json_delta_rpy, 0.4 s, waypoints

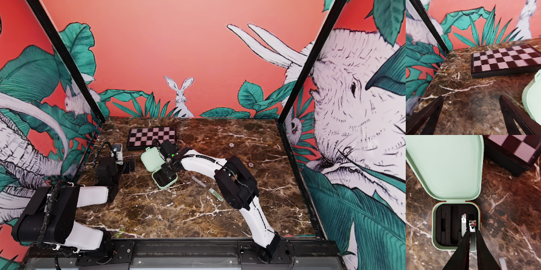R 349 90 59, 33 30 -90, 64 -77 -2, 10. L 384 324 107, 91 15 -38, 8 -98 -19, 91. Camera -105 -49 869, 64 -2 -77, -1 -100 2

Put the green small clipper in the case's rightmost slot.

{"right": {"position": {"x": 1.5, "y": 5.4, "z": -12.2}, "rotation": {"roll": -0.5, "pitch": -1.5, "yaw": -1.2}, "grip": 0.05}, "left": {"position": {"x": 0.1, "y": 0.0, "z": 0.2}}}
